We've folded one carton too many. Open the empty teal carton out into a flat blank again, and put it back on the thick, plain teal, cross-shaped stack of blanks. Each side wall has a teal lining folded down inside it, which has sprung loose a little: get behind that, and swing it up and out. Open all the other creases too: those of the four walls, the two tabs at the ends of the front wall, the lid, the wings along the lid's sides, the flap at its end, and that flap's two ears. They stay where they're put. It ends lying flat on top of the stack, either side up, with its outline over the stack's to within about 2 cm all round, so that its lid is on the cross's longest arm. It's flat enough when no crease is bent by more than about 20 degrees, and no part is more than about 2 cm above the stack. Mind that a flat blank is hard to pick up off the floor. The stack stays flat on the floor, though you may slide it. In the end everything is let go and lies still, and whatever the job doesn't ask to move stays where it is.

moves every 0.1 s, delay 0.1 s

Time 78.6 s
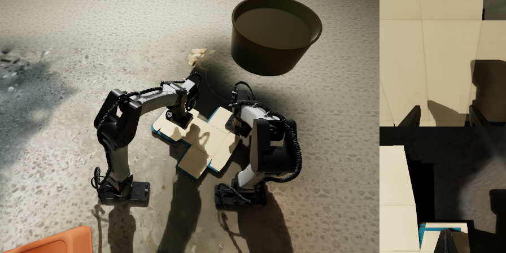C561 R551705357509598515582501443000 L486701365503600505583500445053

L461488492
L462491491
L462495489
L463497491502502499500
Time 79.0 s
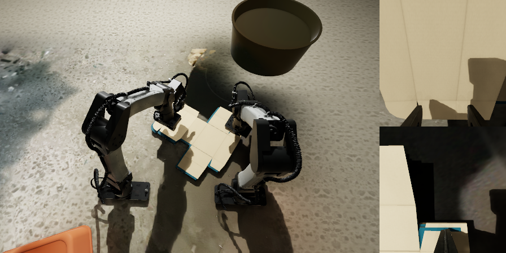C561 R551705357509598515582501443000 L471701362500600501584501445051

L477501497503502498500
L490505502505503497500
L501509507506503497500
L504511510506502496500
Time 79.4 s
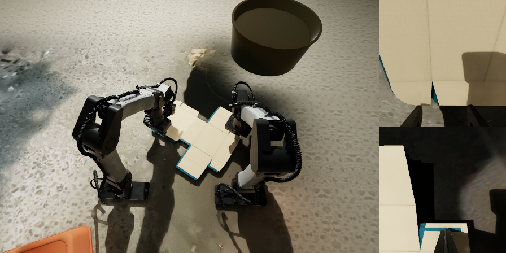C561 R551705357509598515582501443000 L464704358498600498583500444051

L505506512507501496500
L504503511506501497500
L505482512505501497500
L505463513505501497500
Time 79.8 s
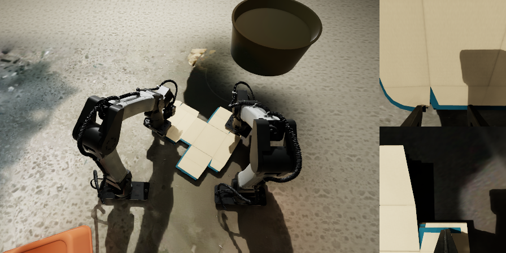C561 R551705357509598515582501443000 L464705358499600499583500444051

L506463513506501497500
L505468511505500497500
L501480504503500498500
L500486502
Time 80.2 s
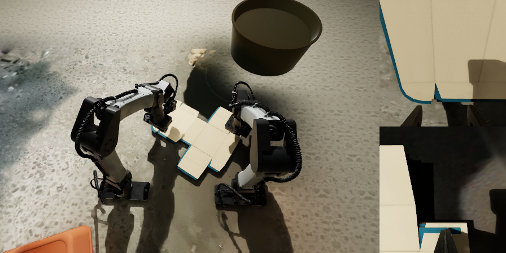C561 R551705357509598515582501443000 L465700360500600501583501444051

L501486504503500498500
L502486505503500498500
L502487506504500497500
L502490506503500498500
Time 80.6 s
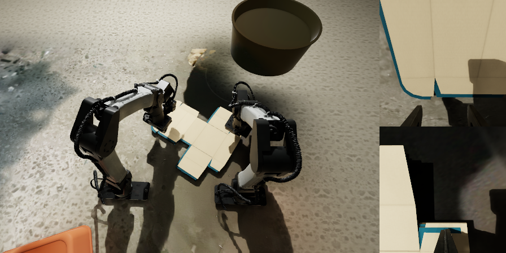C561 R551705357509598515582501443000 L465697360501600502583501444051

L501495503
hold
hold
hold
